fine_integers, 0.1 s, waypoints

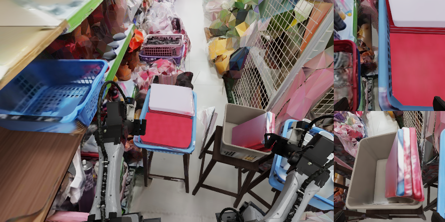R 242 -381 989, 81 -15 -56, -35 -90 -26, 93. L 366 210 1011, 68 -16 -71, -23 -97 0, 93. Camera -78 78 1603, 65 -2 -76, -7 -100 -3
24196,-38065,98886,-26399,6794,-14359,9255,36630,21019,101061,28105,-3200,11493,9269

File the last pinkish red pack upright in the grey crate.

24175,-37936,98951,-26395,6757,-14373,9275,36629,20985,101005,28145,-3100,11623,9311
